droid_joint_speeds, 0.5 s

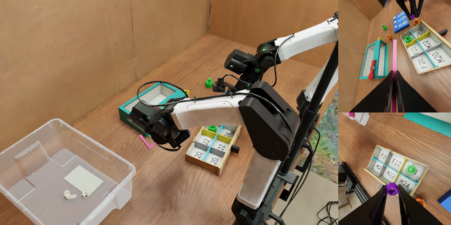R joints 28 77 48 -36 -24 0, 235 -49 125, 14 53 -83, 57 -73 -37, 23. L joints 5 88 58 -43 52 108, 315 146 164, 25 -77 -59, -85 12 -51, 8. Camera -44 666 779, 46 -60 -66, -79 -61 0

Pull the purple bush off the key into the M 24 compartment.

[0.23, 0.31, 0.33, -0.48, 0.39, 0.45, 0.87, 0.00, 0.00, 0.00, 0.00, 0.00, 0.00, 1.00]
